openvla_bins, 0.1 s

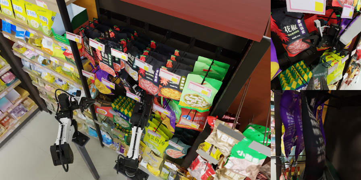R -30 -8 1399, -68 -63 38, 73 -63 27, 19. L -272 71 1273, 96 -22 20, 29 68 -68, 9. Camera 2273, 0 -63 -77

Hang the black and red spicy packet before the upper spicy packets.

129 129 124 128 128 128 7 128 128 128 128 128 128 27
